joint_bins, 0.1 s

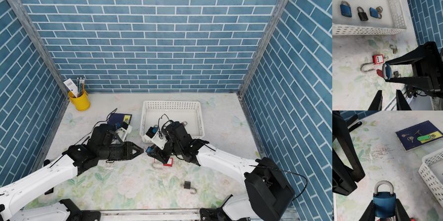R joints 40 80 47 -9 -25 -10, 241 -1 149, 22 76 -61, 90 -40 -17, 30. L joints -37 66 44 -18 23 -42, 224 47 185, 32 -74 -59, -25 -67 70, 21. Camera -130 -51 868, 64 -2 -77, -1 -100 1

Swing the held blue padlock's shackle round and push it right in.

132 127 129 126 138 169 0 128 131 127 132 130 126 58
